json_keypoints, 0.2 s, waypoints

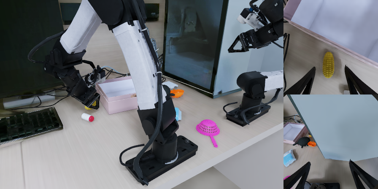R 111 -253 230, 83 -2 -55, 0 -100 3, 92. L 383 254 32, 30 -46 -84, -94 -30 -18, 67. Camera -304 495 377, 75 -53 -41, -58 -82 0
{"right": {"points": [10.6, -251.0, 296.4, 110.8, -197.3, 228.6, 110.7, -309.0, 232.0]}, "left": {"points": [346.6, 308.7, 132.4, 342.0, 240.8, 24.4, 423.9, 266.8, 39.8]}}

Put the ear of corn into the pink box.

{"left": {"points": [356.6, 301.5, 122.4, 350.2, 235.1, 13.7, 431.0, 263.1, 26.3]}}
